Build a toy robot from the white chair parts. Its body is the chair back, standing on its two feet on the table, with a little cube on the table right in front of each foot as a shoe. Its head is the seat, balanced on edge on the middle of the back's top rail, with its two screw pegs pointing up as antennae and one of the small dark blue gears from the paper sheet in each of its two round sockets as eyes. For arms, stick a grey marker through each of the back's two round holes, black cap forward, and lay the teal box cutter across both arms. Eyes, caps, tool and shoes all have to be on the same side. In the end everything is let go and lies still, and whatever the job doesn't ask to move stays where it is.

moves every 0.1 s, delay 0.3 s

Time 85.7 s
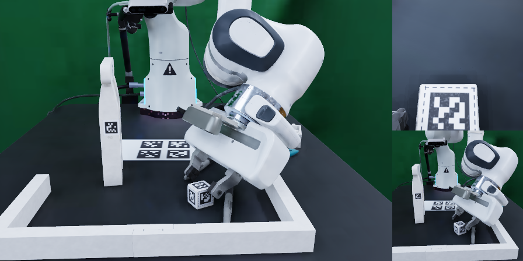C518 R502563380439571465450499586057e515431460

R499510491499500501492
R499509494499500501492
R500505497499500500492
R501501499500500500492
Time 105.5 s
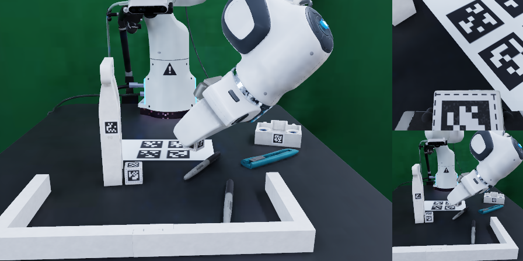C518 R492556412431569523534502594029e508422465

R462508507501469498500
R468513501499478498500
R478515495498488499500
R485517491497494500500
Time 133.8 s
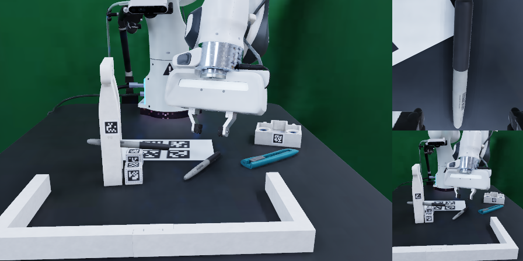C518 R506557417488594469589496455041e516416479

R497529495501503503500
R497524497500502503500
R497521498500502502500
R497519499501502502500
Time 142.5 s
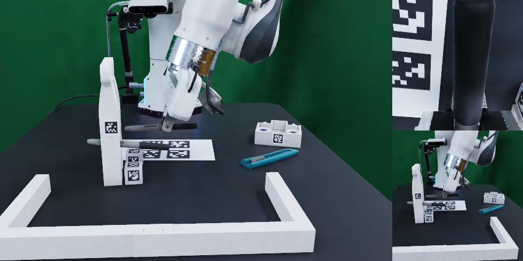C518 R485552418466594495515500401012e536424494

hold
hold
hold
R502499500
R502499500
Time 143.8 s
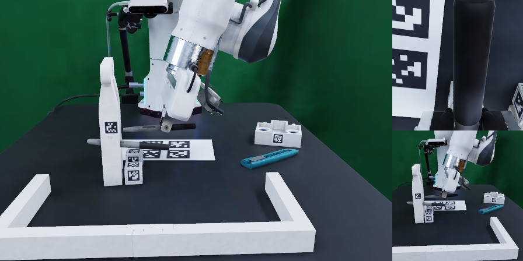C518 R484552417467594494517500401012e534423492

R489502499
R490502499
R490501499
R490501499
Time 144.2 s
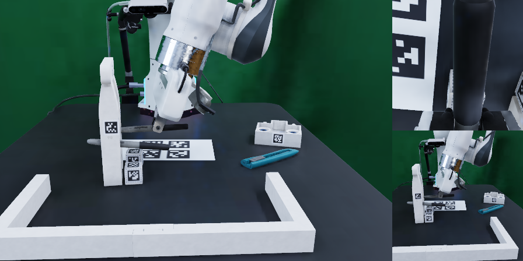C518 R480552416467594494517500401012e533423489

R490501499
R491501499
R491502499
R491502499
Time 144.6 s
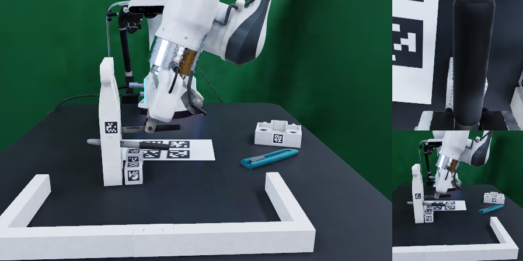C518 R477552416467594494517500401012e531423487

R491502499
R491501499
R492501499
R493501499
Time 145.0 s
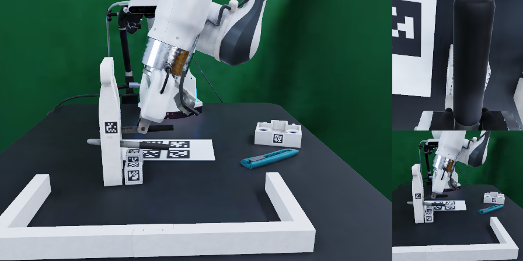C518 R473552416466594494517500401012e529423485

R494501499
R497501499
Re504504499
hold
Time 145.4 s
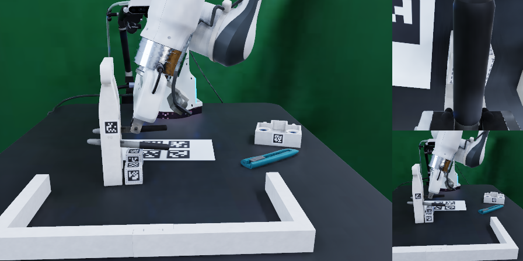C518 R471552415467594494517500401012e528422483

R501501499
R502502499
R502502499
R502501499
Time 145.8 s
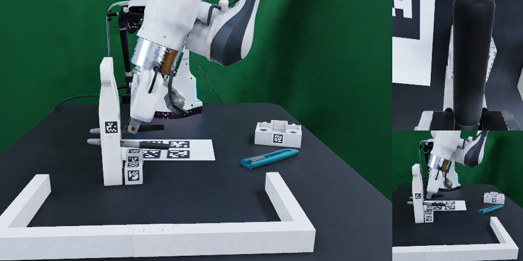C518 R470552415467594494517499401012e528422482

hold
hold
hold
hold
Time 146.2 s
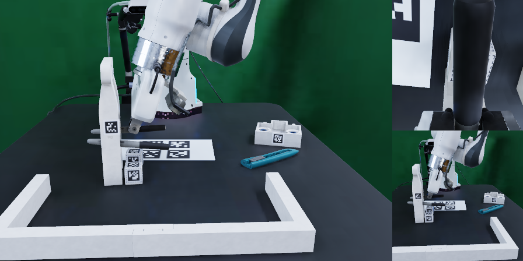C518 R470552415467594494517499401012e528422482

R498501500
R497500499
R497500499
R497500499
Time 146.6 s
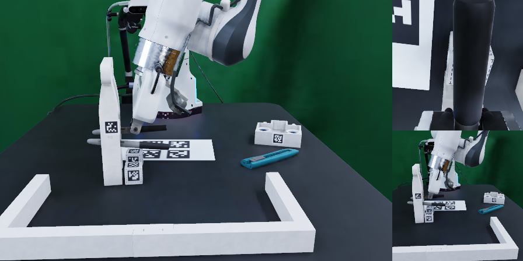C518 R471552415468595494517500401012e528422483

R497500499500500502517
R497500499500500502517
R498500500500500502508
hold
hold
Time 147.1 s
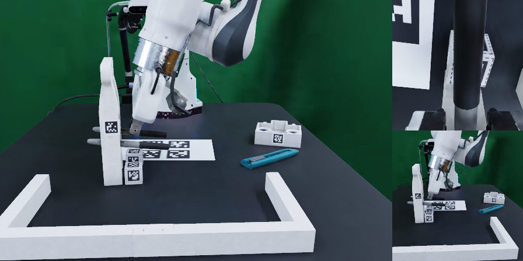C518 R471552415467594494517500401027e529423483

hold
R501498500
R502496500
R506491501
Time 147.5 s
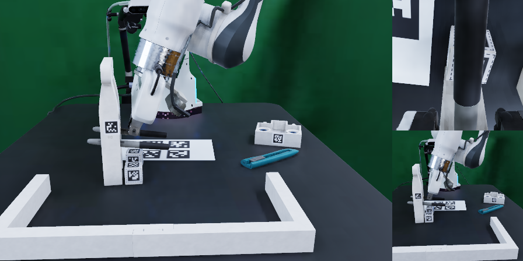C518 R470552415465594494518501402028e530424483

R511486502
R520481504500499497500
R528479506501498496500
R538483507505496490505
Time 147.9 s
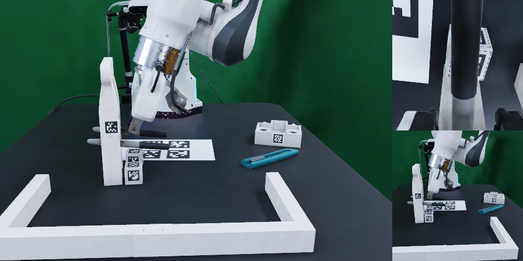C518 R472549414467594494517500402028e531423487

R545489508508493484505
R551500504512490474510
R556507499515487464508
R558512493517484455510
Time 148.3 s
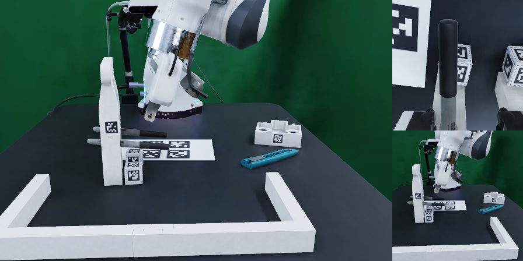C518 R481544414471596495521502402032e531420492

R559510486517484450507
R558505480515484448510
R556502478514485451508
R549502481511486459508
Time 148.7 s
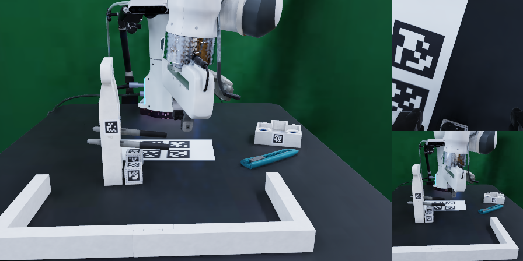C518 R498552417503599514537512408045e522417486

R542506484510488467505
R529510488507491479500
R519512491505493487500
R510510494503495493500
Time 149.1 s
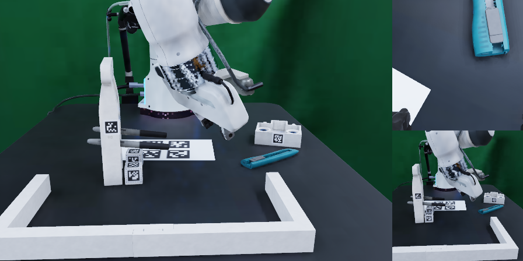C518 R514551412545584531553503415056e512418473

R504505495501497496500
R500500495
R499497495
R498496496
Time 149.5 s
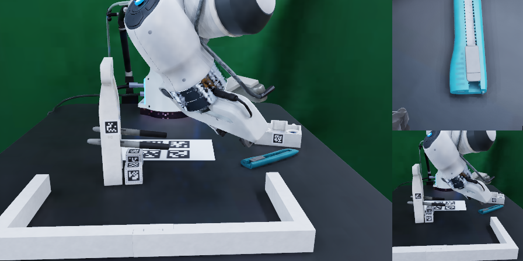C518 R519555411551577539559501419056e514423467

R498497497
R498497498
R499497499
R500497500
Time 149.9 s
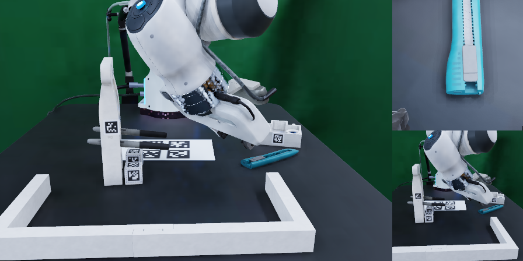C518 R519555410552577539559501419056e514424466

R501496501
R502496501
R501496502
R501496502
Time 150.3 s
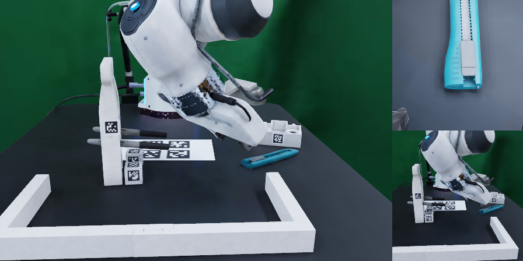C518 R518555410552576538559500419056e513424465

R500497502
R500498502
R499499503
R499500503
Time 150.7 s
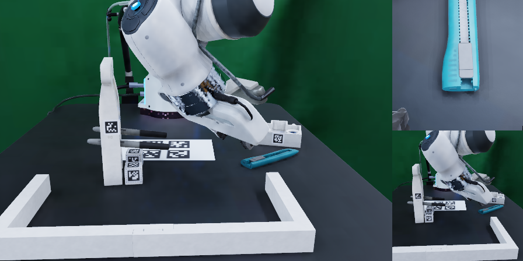C518 R519554409553576538559499419056e513424465

R498500503
R499500502
hold
hold
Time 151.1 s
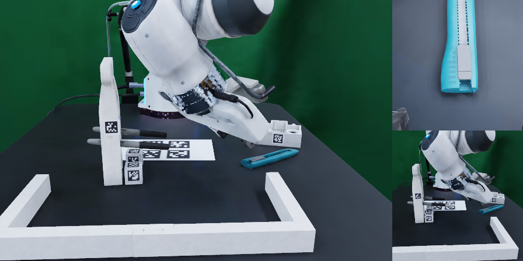C518 R519554410553576538559499419056e512424465

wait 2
R500502501
R502504502
R506510505
R510516507
R515523510
R518529511
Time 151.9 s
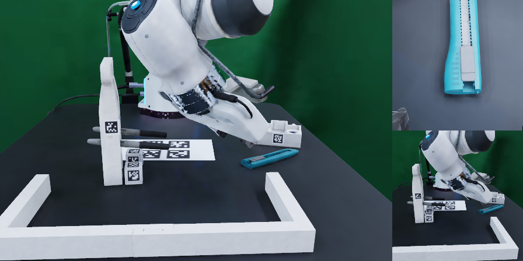C518 R519555410553576539559500419056e512424465

R518532509
R516533507
R511531504
R508528501
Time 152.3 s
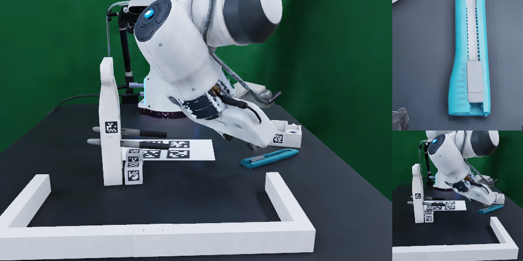C518 R524558415552576540560501420056e514424466

R505524499
R503521497
R502518496498502500500
R502517495498502500500
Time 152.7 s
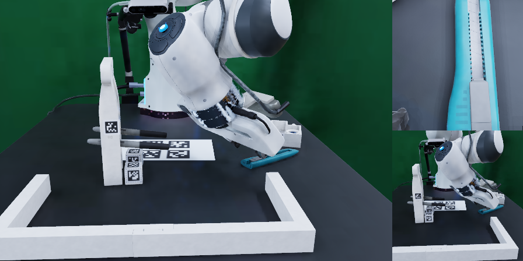C518 R527563417552576540560502420056e516426465

R502516495
R502516495
R501516495498501500495
R501516495498501500495
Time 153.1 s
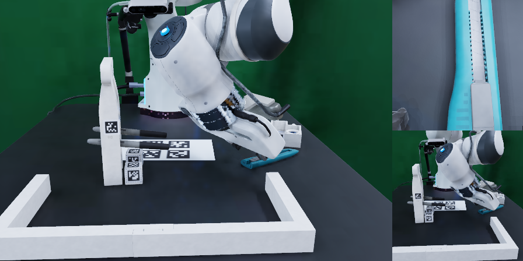C518 R527563417552576540559501420056e517427465

R501515496498501500490
R501512496499500500490
R500507496499500500490
R500502497500500500490
R500498498500500500490
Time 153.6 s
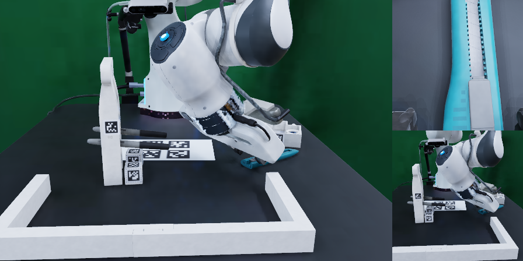C518 R527567417552576538559500419044e518429464

R500497499500501500490
R499497501500501500490
R499497501500501500490
R499497501500501500495
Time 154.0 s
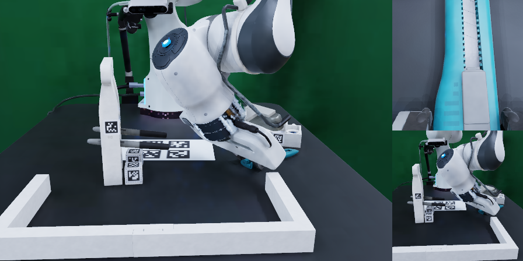C518 R527568416552577538559500419033e519430463

R500497501500500500495
R500497502501500500495
R501498502501500500505
R501498502
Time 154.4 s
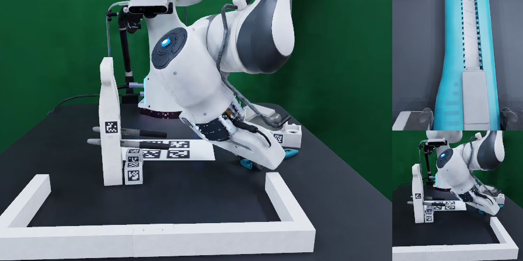C518 R527568416552577538559500419032e519430463

R501498502
R500498502
R500498502
R500498502
R500498502
R500498501
R500498501
R500498501
R500498501
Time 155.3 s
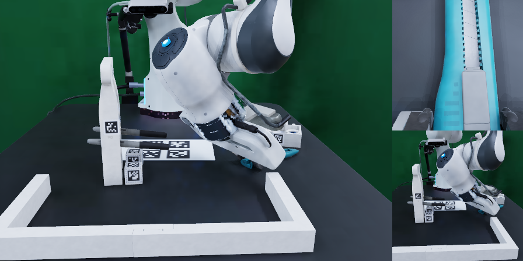C518 R527568416552577538559500419032e519430463

R499498500
R499498500
R500498500
R500498501
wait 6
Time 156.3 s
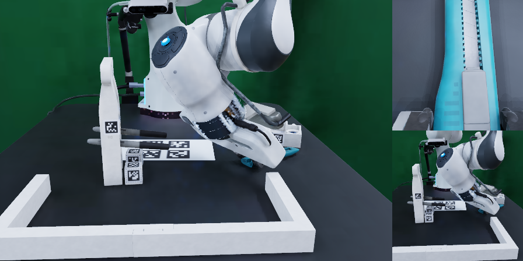C518 R527567416552576538559500419032e519430463

hold
R500497499
R500493499
R500481499
R500470499
R497459494499499499500
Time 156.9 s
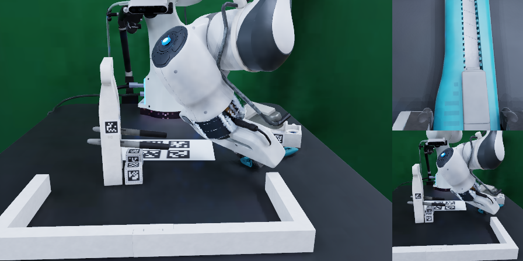C518 R527567417552577538559501419032e519429464

R495452489500497499500
R486454476500491499500
R479460464501487500500
R467471447501479501500
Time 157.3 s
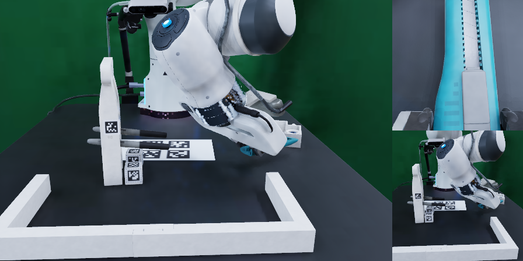C518 R526558415550577540561502421032e516425467

R457483434502473502500
R446492428502467503500e495547448
R439503427503462503500e497559441
R440510442504458504500
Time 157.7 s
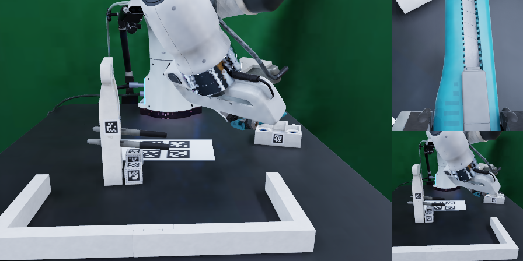C518 R516541402539577550576503436032e510423465

R446513457504456504500
R456513479504455504500
R465509495503456504500
R472509507503462503500
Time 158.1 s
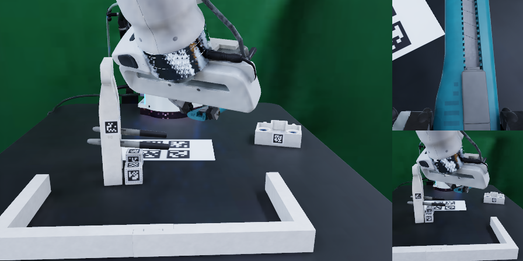C518 R497537388517578560593507465032e508429457

R474510512501467502500
R475517508499476501500
R475521504499483499500
R479520500499490498500
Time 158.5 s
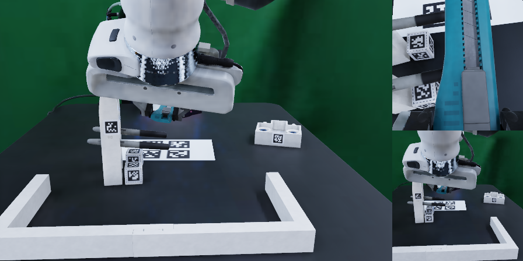C518 R485538388487576563599514503032e509433455

R482519496499494498500e495507492
R488517495499496498500e495507491
R492515494500496497500
R498514496500496497500
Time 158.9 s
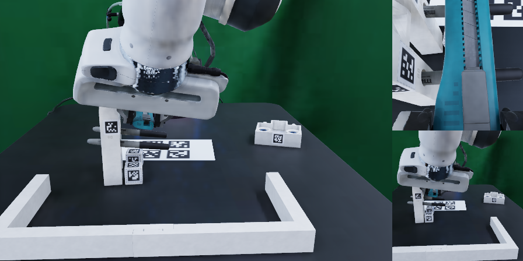C518 R478541390479577560598516514032e511433455

R501513496501496497500
R502512497501496498500
R502512497501496498500
R502512497501497498500
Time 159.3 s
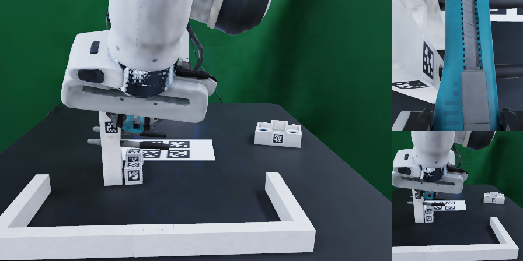C518 R475542389479578559598516514032e509433455

R502512497501497498500
R501511497501497498500
R499509497
R498506497
R499504497
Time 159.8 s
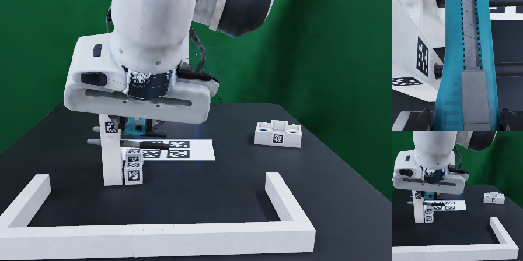C518 R476544389479578559598514517032e509433454

R500501497
R502499497
R502499498
R502499500
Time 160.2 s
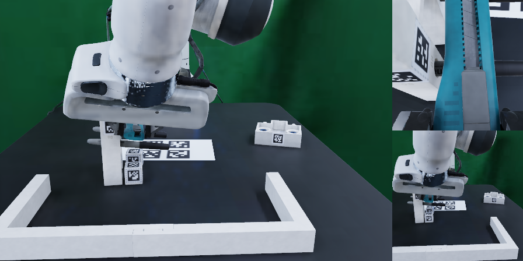C518 R476545388478578559597514518032e509434453

R501499501
hold
hold
hold
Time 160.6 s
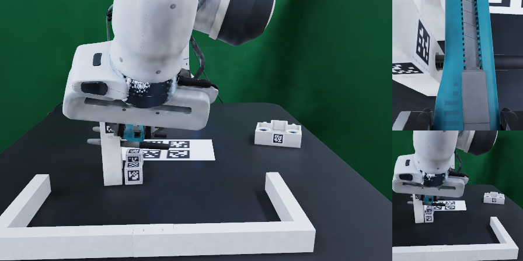C518 R476545388478578559597514518032e510435453

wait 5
R501501501
R500502501
R500503502
R499505504501500500500
R498507505
R498509506502500500500
R497510506
R498509506502500499500
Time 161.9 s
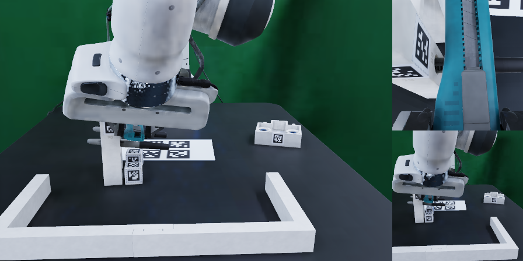C518 R475545389478577560597514518032e510435453

R498508506
R499506505
R500505504
R501504504
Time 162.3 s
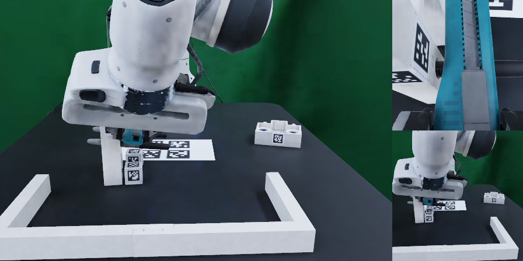C518 R475547390478576561597514518032e510436452

R501503503
R501503503
R501503503
R500503503
R500502502
hold
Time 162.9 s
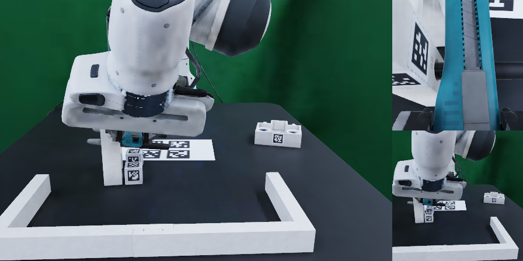C518 R475548390478576562597513518032e510436452

hold
hold
hold
hold
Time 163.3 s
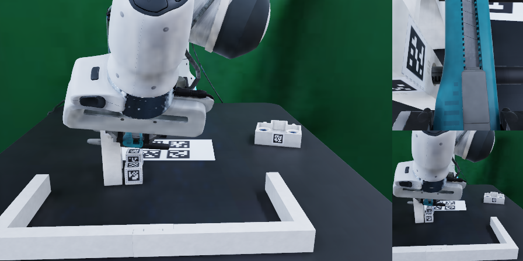C518 R475549391478576562597513518032e510436452

hold
hold
R500499500501500500514
R500499500501500500514
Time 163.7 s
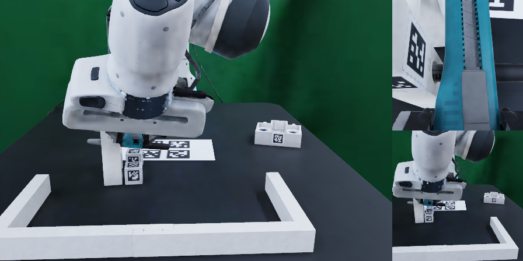C518 R475549390478576561597513518032e510436452

R500499500501500500509
hold
hold
hold
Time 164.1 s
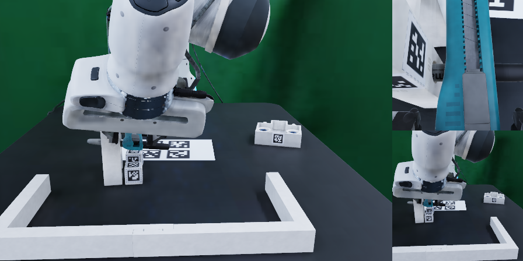C518 R475549390478576561597513518046e510437452

R501497499
R501496497
R502491493
R504487489
R507480485
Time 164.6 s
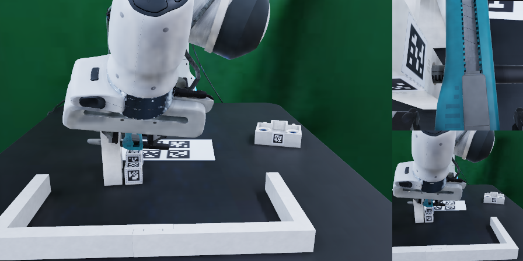C518 R475549391479576562597513518046e510437452

R511475483
R521474489497501500511
R530475496495502500511
R546480512492505499517
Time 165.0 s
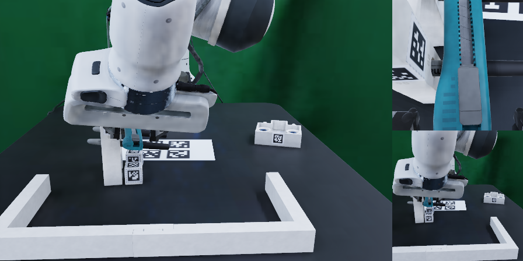C518 R477545388479575562598512518046e510436452

R560485526489507498513
R570493541485509497513
R574500551481510497508
R573503561480511496500
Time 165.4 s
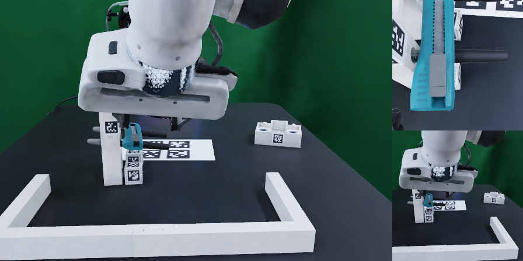C518 R490540387483580557598511515070e512430458

R571504566480512496500
R568504569480512495500
R565503570481512495500e474458554
R563503572481512495500e472464549
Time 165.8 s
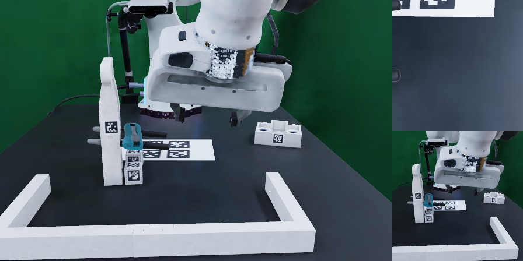C518 R513543401489590541599510504075e513420472

R561502572482512495500
R558501573482511496500
R557501573483511496500
R554501572483510497500
